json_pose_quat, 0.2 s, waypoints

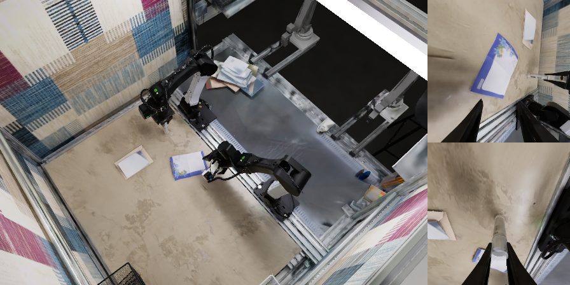R 164 -315 92, 3 0 -100, -100 -1 -3, 24. L 128 -16 78, 42 -62 -66, 6 -71 70, 55. Camera 485 467 1491, -28 -35 -89, -77 63 0
{"right": {"position": [0.164, -0.315, 0.092], "rotation": [0.012, -0.709, 0.705, -0.011], "gripper": 0.024}, "left": {"position": [0.128, -0.016, 0.078], "rotation": [0.365, 0.906, 0.106, 0.186], "gripper": 0.055}}

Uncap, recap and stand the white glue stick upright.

{"right": {"position": [0.165, -0.314, 0.096], "rotation": [0.012, -0.710, 0.704, -0.010], "gripper": 0.013}, "left": {"position": [0.128, -0.015, 0.078], "rotation": [0.364, 0.906, 0.105, 0.185], "gripper": 0.056}}
